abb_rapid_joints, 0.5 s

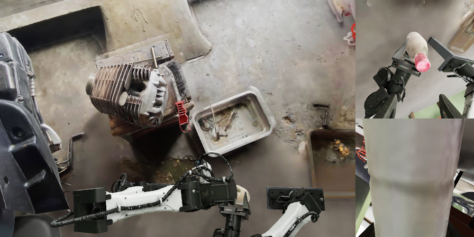R joints 122 150 70 -74 43 -45, 6 -83 166, 93 -19 -31, 4 90 -43, 69. L joints -82 69 44 -37 9 -109, 13 4 338, -9 -48 -87, 44 -80 40, 55. Camera 74 142 1228, 22 2 -98, 3 -100 -1
T_ROB_R: MoveAbsJ [121.9,150.4,70.0,-74.4,43.3,-44.7], vmax, fine, tool0;
T_ROB_R: g_MoveTo 68.8;
T_ROB_L: MoveAbsJ [-82.0,68.8,44.1,-37.2,9.1,-109.3], vmax, fine, tool0;
T_ROB_L: g_MoveTo 54.9;

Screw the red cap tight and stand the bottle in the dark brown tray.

T_ROB_R: MoveAbsJ [122.2,152.4,69.8,-81.2,42.7,-44.5], vmax, fine, tool0;
T_ROB_R: g_MoveTo 28.7;
T_ROB_L: MoveAbsJ [-82.7,72.9,43.3,-31.3,7.0,-111.0], vmax, fine, tool0;
T_ROB_L: g_MoveTo 55.7;
